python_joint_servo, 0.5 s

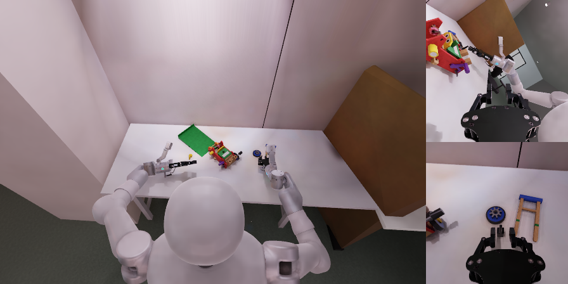R joints 23 41 -25 -93 54 36 -17, 609 -294 64, 86 9 -50, 10 -100 0, 26. L joints -63 40 91 -49 -108 27 -77, 513 115 145, 13 -98 14, -54 5 84, 25. Camera -122 -31 1109, 63 4 -78, 4 -100 -1
right.servo_j([0.397, 0.717, -0.443, -1.616, 0.935, 0.634, -0.302])
right.gripper.move(0.026)
left.servo_j([-1.102, 0.697, 1.594, -0.860, -1.882, 0.479, -1.343])
left.gripper.move(0.025)

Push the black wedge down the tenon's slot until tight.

right.servo_j([0.442, 0.681, -0.477, -1.543, 0.908, 0.615, -0.281])
right.gripper.move(0.025)
left.gripper.move(0.027)
